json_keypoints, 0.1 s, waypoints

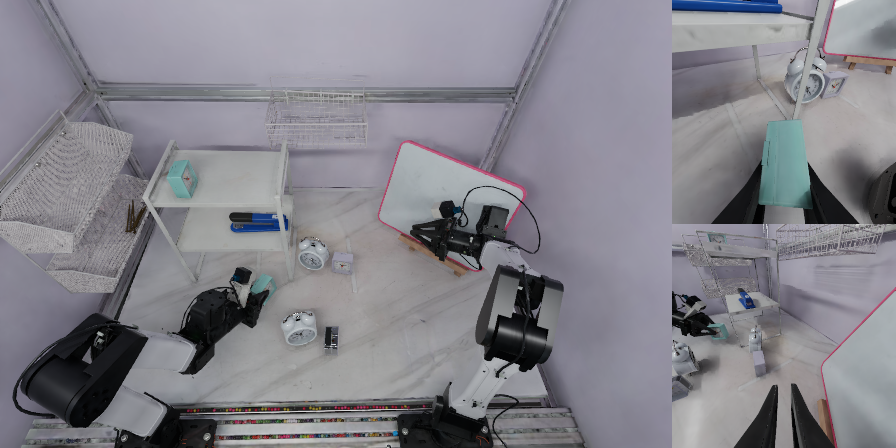R 421 -279 195, 49 85 -21, 87 -50 0, 12. L 316 131 75, 78 -49 -40, -51 -86 6, 31. Camera -124 -47 879, 64 -3 -77, -2 -100 1
{"right": {"points": [361.9, -381.0, 220.0, 406.6, -271.3, 195.1, 434.5, -287.4, 195.1]}, "left": {"points": [222.5, 189.2, 123.1, 302.6, 108.6, 76.8, 328.8, 152.7, 73.8]}}

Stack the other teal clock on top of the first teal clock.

{"right": {"points": [362.7, -381.6, 219.8, 406.5, -271.5, 194.7, 434.6, -287.4, 194.8]}, "left": {"points": [225.4, 195.8, 206.8, 310.6, 130.7, 151.9, 320.6, 147.9, 150.7]}}
